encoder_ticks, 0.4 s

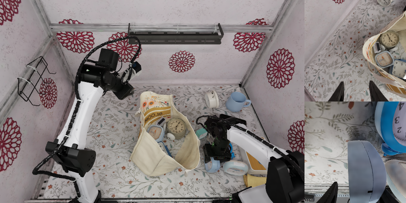R joints 19 85 56 -71 -5 20, 186 -226 80, -16 2 -99, -1 -100 -2, 60. L joints -15 106 129 -78 13 34, 402 157 334, 49 -36 -80, -76 -63 -18, 41. Camera -128 62 891, 64 -1 -77, -1 -100 0
2263,3010,2687,1238,1992,2272,60,1878,3255,3515,1163,2192,2434,41

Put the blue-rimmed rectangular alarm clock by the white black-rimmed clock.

2244,2856,2804,1089,1973,2187,54,1878,3255,3515,1163,2192,2434,41
